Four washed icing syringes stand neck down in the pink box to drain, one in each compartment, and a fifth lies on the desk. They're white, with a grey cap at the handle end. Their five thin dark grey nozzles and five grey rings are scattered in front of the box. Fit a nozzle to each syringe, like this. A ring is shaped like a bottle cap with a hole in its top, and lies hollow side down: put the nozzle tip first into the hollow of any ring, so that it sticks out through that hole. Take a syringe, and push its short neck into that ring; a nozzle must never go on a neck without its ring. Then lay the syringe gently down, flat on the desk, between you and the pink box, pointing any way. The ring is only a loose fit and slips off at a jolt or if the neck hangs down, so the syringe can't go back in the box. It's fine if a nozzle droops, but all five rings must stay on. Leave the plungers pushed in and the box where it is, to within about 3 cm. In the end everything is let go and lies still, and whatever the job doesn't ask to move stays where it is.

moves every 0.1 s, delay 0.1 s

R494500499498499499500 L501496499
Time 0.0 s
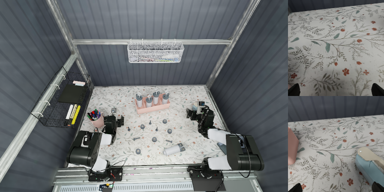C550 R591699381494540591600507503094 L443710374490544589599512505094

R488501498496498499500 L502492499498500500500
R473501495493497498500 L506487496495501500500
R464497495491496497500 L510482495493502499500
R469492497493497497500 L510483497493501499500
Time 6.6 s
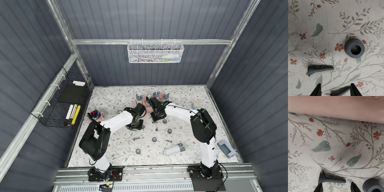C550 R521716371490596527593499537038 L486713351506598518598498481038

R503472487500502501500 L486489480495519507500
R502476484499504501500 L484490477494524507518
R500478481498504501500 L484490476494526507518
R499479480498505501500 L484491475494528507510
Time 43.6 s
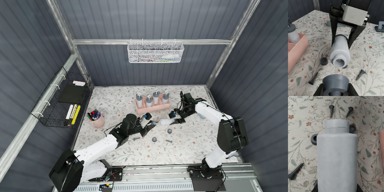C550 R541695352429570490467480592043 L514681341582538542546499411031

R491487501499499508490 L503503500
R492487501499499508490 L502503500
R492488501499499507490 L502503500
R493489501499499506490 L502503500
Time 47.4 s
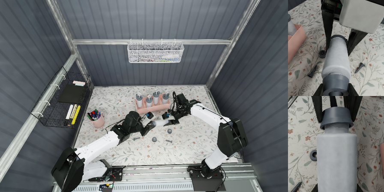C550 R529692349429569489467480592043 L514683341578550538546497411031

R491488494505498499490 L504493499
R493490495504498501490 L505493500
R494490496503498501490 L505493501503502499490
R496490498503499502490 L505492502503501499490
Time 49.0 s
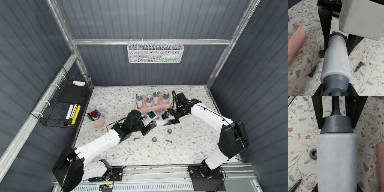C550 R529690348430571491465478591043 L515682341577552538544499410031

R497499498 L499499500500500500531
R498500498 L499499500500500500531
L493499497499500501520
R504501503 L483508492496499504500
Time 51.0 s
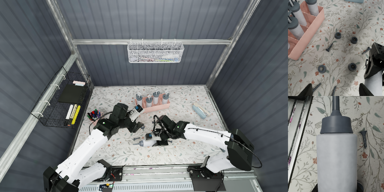C550 R510703317441581491480496598043 L493671341561566543561496421061

R473514505501517493490 L465532491481487516500
R467510507502517494490 L463533490479486516500
R462512505502517493490 L461532492478485517500
R464518502502515491490 L455533492476483519500
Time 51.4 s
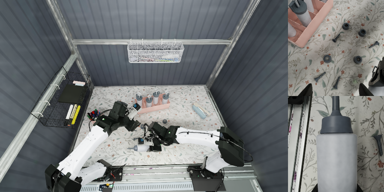C550 R503708312447584492488501599043 L488673342553574542567495426061

R470523505502515489490 L451534489475481521500
R481526511503513489490 L447534488473480522500
R492529513504511488490 L446534485472479522500
R501527514504509489490 L448533484472481522500
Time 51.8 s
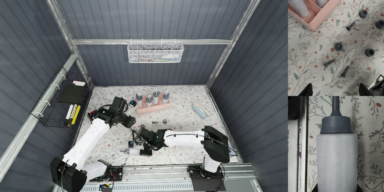C550 R492713308454589494496504600043 L478677347535585538579495439061

R502524514505507490490 L451532481473483521500
R501520513505505492490 L461530480476488520500
R499517513505504494490 L469528479478493518500
R498516513505503494490 L479526479481499515500
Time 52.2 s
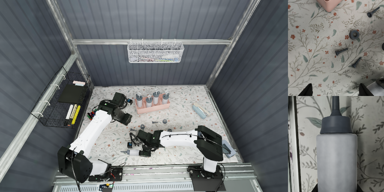C550 R492719309460592495500505600043 L470682349519594529587498450061

R497516513505503495490 L485525480483503514500
R497515512505503495490 L490524481484506513500
R498514511505503495490 L492523482485507513500
R499512511506503496490 L494523482485508512500
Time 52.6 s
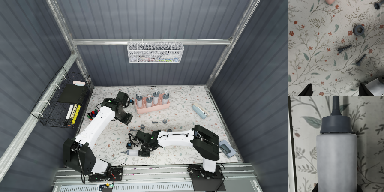C550 R491721309463593495500505600043 L470686351514596523585500447061

R499510512506503496490 L493522482486509512500
R500509512505503497506 L493522483486509512500
R500509512505504497500 L493521484486509513500
R500509512505503497500 L494521485486509513500
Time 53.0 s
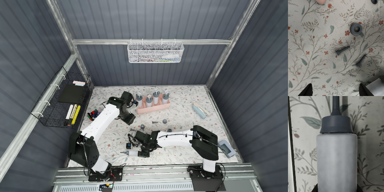C550 R491721309463593495500505600043 L474689352512598518579502439061

R500508512505503497500 L494521484486510513500
R500506511504503497509 L493521483486510513500
R500504508504502498500 L492521483486510513500
R502503506502502498514 L492520483486509514500
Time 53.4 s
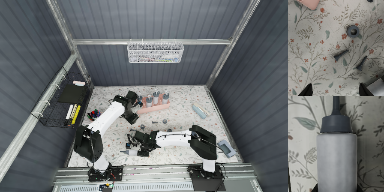C550 R490723310464593498501503600043 L478692355509598515572504431061

R503503504 L492520483486509514500
R502498503501501499509 L492520482486510514500
R502493502 L491520481486510514500
R502481501 L490520481485510514495
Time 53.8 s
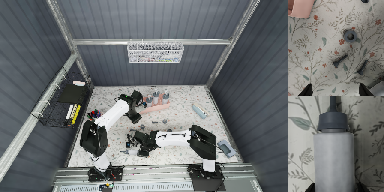C550 R490723311465594500502501600057 L482695357507599513565505424061

R502470501 L490520482485510515495
R506461501 L490520482485510515500
R512454502 L490520481485510515500
R527459505500503501500 L489520480485509515500
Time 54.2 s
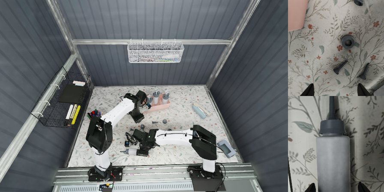C550 R490717312466594500502500600058 L487699359504599510555506417057

R538467508500504501500 L489519481485509516500
R536480507500504501500 L485516479486506515500
R541494506499503499500 L483515479486506514500
R543503505499502499500 L482514478486505514500
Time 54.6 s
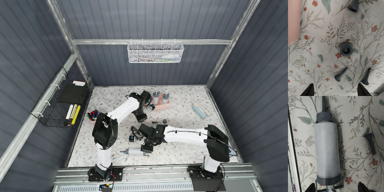C550 R497707315464593503508500600058 L492701361501600508547506412057

R548505507499503500500 L483514480486506514500
R535499506 L482515478487504514500
R531495507501501505500 L481515477486505515500
R531496506501501505500 L481515478486505515500
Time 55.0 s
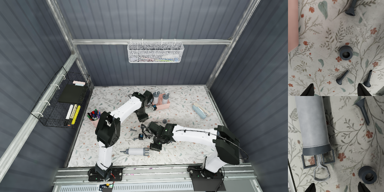C550 R511710318467594505514500599058 L494703362500600507541507409057

R540500506500502504500 L483515480486506515500
R532499505500501504500 L481515478486504514500
R531499505500501504500 L480515477486504515500
R533500505500501505500 L480514478486505515500
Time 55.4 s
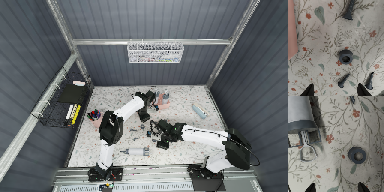C550 R522710322466594507519499598058 L497704363498600506536506407057

R540502505499502505500 L482515480486506515500
R531500504500501504500 L480514478487504515500
R527502502500499504481 L479516477487503515500
R526504500499499504481 L477517477487503515500
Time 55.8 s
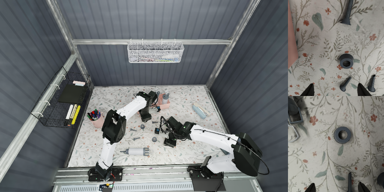C550 R533711326465593510526499597053 L499706364496600505531506405057

R529507499499500503489 L478517478487503514500
R525505500499500503500 L477518478487502514500
R515502497500498504500 L477515478487502514500
R511504496499497504500 L477514479488501513500
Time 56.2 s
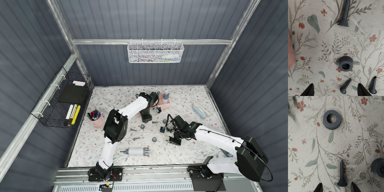C550 R542712328464593512530499596038 L500708364494600504528506404057

R509506494499497503500 L476515479488501513500
R508507495499497503500 L474515478488500513500
R507506495500498503500 L474516478488500513500
R506506496500498504500 L474517478488500513500
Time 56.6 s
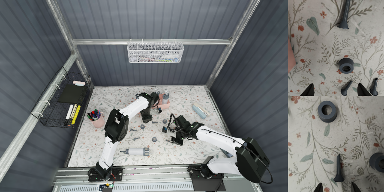C550 R545714329464593511530500595038 L501709364494600504527506404057

R506505496500498504500 L474518477488500513500
R506505496500498504500 L474519476488500513500
R504503496500498504500 L473518475488500513500
R501501495500497503500 L472518474487500514500
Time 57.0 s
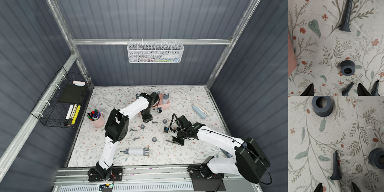C550 R548716329464593511531500595038 L501710365495600505527506404057

R499500494500497503500 L472516474487500514500
R499499494500497503500 L472516474487500514500
R499499494500498503500 L472516475487499514500
R499499493500498503500 L472515474487499514500
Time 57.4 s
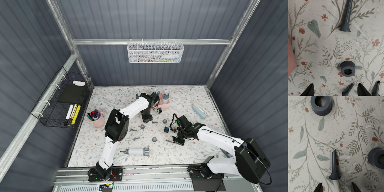C550 R548716329463592512531500595038 L501710365494600505527506404057

R499500494500498503500 L474513475487499513500
R500500496 L478508478489499510500
R499501498 L484501484492499507500
L489498488495500504500
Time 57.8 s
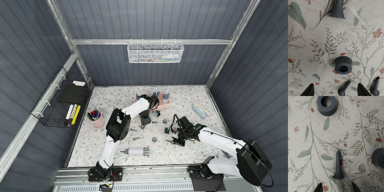C550 R548716328461591511529501596038 L497714361486599498526502404057

L493497492497500503500
L496498495
L498497498
L500498500
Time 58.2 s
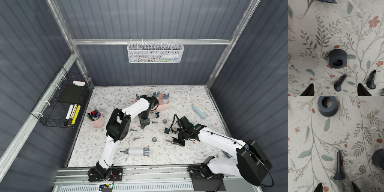C550 R547716328460591511529501596038 L494714359482598494526499403057

L501498501
L501498501
L501498501
L501498501
L501498501
L501498501
L501498501
L501498501
L501498502
L501498502
L501498501
L501497501
L501498501
L500498501
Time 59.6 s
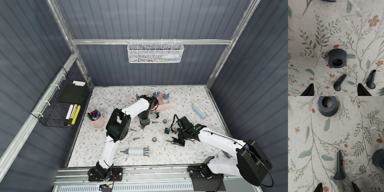C550 R547716328460591511529501596038 L494714358482598494526499403057

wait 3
R501502501 L501503500
R501504501 L502506500
R502510502 L502514499
R501515502 L502521499
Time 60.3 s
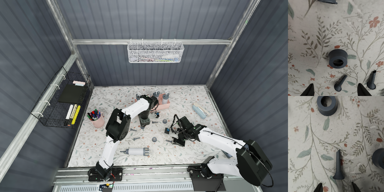C550 R548717328460591511529501596038 L495715359483598495526499403057

R501519502 L502527499
R500521502 L504530500
R498517503 L504529500
R497513504 L504527500
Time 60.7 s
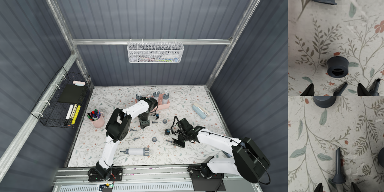C550 R549722328461592511530502595038 L494720358483599495526500404057

R497508504 L503523500
R497505502 L502521499
R498504501 L500520497497500502500
R499504500 L499519495496500502500
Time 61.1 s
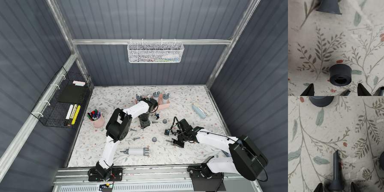C550 R548724329460591512530500595038 L496722360485599498527502404057

R500504499 L499518495496500503500
R500505498 L499517495496500503500
R500504498498498499471 L499517496496500503463
R500502499499499499471 L499514496496500502463
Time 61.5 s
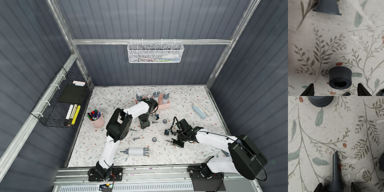C550 R548725329461591512529500596031 L495723359484599497527501404048

R499500500499499500486 L500508498498500501481
R500500500499499500491 L500506498498500501489
R500500500499500500491 L500506498498500501489
R499499500500500500491 L500506498498500501489
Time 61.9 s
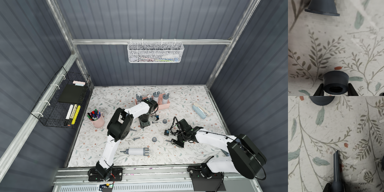C550 R548725329460591511529501596019 L495725359483599496527500404031

R500495500 L500501498
R500490500 L500497498
R499478500501499499490 L500486497499500498490
R498466500504498499490 L501475495500500496490
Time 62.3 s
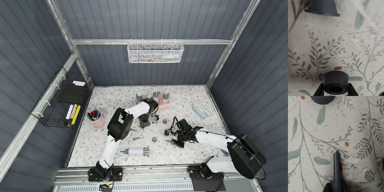C550 R549725328461592510528502596019 L495725359483598495527500404031

R495454501509495498490 L502463491501500490490
R495449499513493496490 L504452487502500483490
R496451496515490492490 L505445485504500476490
R498453495517490490490 L509445485506501472490
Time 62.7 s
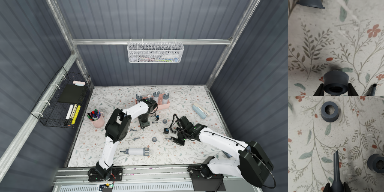C550 R546714329460591514524496597019 L495721356487599494527497404031

R500455496518489489490 L510451488507501469490
R501454497520490489490 L512456488507501469490
R501453499521490489490 L514457488507502468490
R500452499521490490490 L515455489508502467490
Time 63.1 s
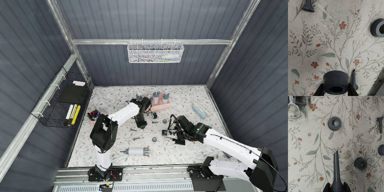C550 R542698326464590524507477597019 L496708349514599497528493404031

R501451501522490490490 L516452489509502466490
R501450501522490490490 L516451489509502466490
R501449501523490491490 L517450489509503465490
R501449501523490491490 L517450489509503465490
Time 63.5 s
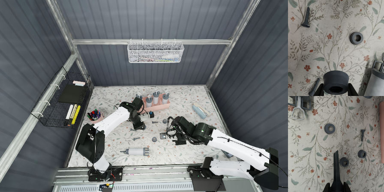C550 R539684324467587535489459591019 L497698344540591501527490404031

R501449502523490491490 L516450488509503465490
R501448502524490491490 L515449487510503465490
R501449503524491491490 L515447487510502465490
R500450503523491491490 L514445487510502465490
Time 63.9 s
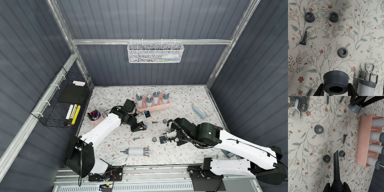C550 R536669323466581548473443578019 L499689339564576505524487404031

R500450503523491491490 L514444487510502465490
R500449503524491491490 L513443487510502465490
R500449503524490491490 L512443486511502465490
R500449503524490491490 L511442486511502465490
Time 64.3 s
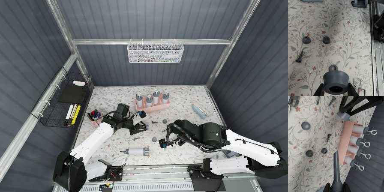C550 R533655321464573558458432560019 L502679334583555509521484404031

R500448503524490492490 L510440485512502465490
R499447502524490492490 L509438486512502465490
R499447502524490492490 L508436485513502465490
R499446502524491492490 L507435484514502465490
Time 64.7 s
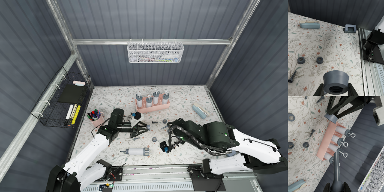C550 R529641320459564565446426539019 L504670329595529513519481404031

R499449502524491492490 L505433482514501465490
R499450502523491492490 L504431480515501465490
R498460502520493494490 L502429479516500465490
R497468502517496495490 L499430480516499465490
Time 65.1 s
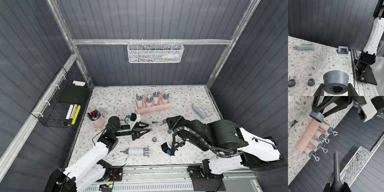C550 R526628319454554571436424516019 L507661325599502513513479403031

R499479503512498497490 L496440485515498472490
R497485503509501500490 L493446487513497474490
R498489503507502502490 L492451488512496476490
R497490503505503504490 L492456486511496478490
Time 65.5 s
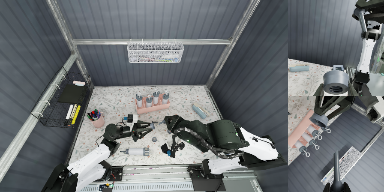C550 R524625318453551573431428506019 L509651322598481512509482402031

R496491503505503504490 L492461488510496480490
R496492503504503504490 L490464490510496482490
R496493502504503504490 L490468492509496484490
R497493502504503504490 L490470491508496485490
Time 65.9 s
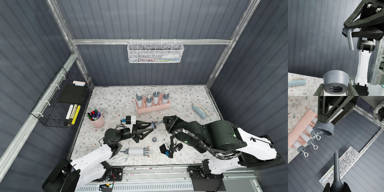C550 R522625318453550573430428504019 L510644319593466512507485401031

R497494503504503504490 L490471490508497485490
R497495503503504504490 L491472490507497486490
R498494503503504504490 L490476493506497488490
R500493503503504504490 L490479493506497490490
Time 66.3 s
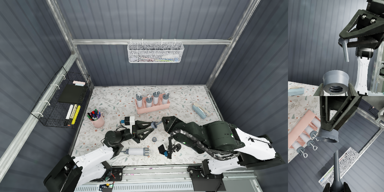C550 R521625318453550573430429504019 L510641318590459512506487401031

R502492503503503505490 L489482495506497492490
R503490503503503506490 L491484495505498493490
R503491503503503506490 L491485495505498494490
R504490502503503505490 L491486495505498494490
